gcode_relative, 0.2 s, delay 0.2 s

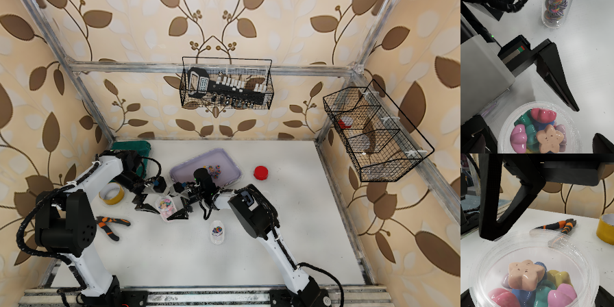R 304 179 78, -42 90 -8, 91 42 -1, 93. L 305 185 125, -19 -64 -74, -96 28 0, 85. Camera -61 -50 850, 64 -3 -77, -1 -100 2

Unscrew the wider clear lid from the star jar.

T1 G91 G1 X-1.5 Y1.2 Z0.3 A0.0 B0.1 C0.3 S90.1
T2 G91 G1 X0.6 Y-0.6 Z1.0 A-0.1 B-0.3 C-0.2 S82.3
